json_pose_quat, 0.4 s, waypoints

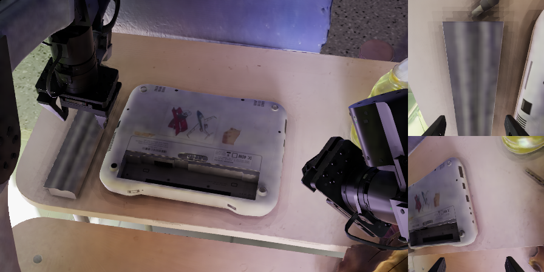R 266 -82 122, 53 34 -78, -23 -83 -51, 60. L 361 284 51, -1 8 -100, -2 -100 -8, 60. Camera -116 -1 706, 58 12 -80, 19 -98 -1
{"right": {"position": [0.266, -0.082, 0.122], "rotation": [0.230, -0.926, 0.181, -0.239], "gripper": 0.060}, "left": {"position": [0.361, 0.284, 0.051], "rotation": [0.042, -0.999, 0.010, 0.005], "gripper": 0.060}}

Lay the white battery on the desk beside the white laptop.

{"right": {"rotation": [0.233, -0.924, 0.181, -0.242]}, "left": {"position": [0.346, 0.284, 0.119], "rotation": [0.035, -0.999, 0.012, 0.004]}}
